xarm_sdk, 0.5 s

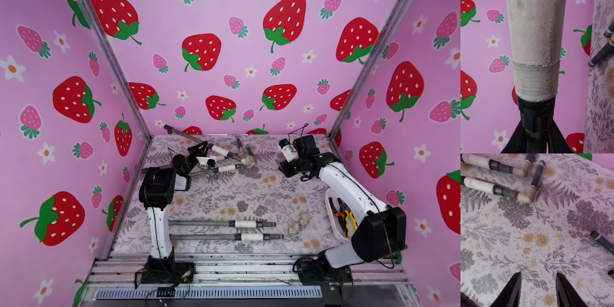R 374 -184 188, 52 26 -81, 46 -89 1, 38. L 536 177 163, 81 -57 12, 3 -17 -99, 22. Camera -133 45 894, 64 1 -77, -1 -100 -2
right.set_servo_cartesian([373.7, -183.7, 188.2, 179.6, -35.8, 27.5])
right.set_gripper_position(349)
left.set_servo_cartesian([536.2, 177.5, 163.2, -82.8, -6.7, -126.0])
left.set_gripper_position(198)

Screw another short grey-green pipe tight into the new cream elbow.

right.set_servo_cartesian([388.3, -208.8, 166.9, 189.9, -28.3, 5.2])
right.set_gripper_position(344)
left.set_servo_cartesian([537.6, 179.6, 167.6, -82.2, -6.4, -125.8])
left.set_gripper_position(0)
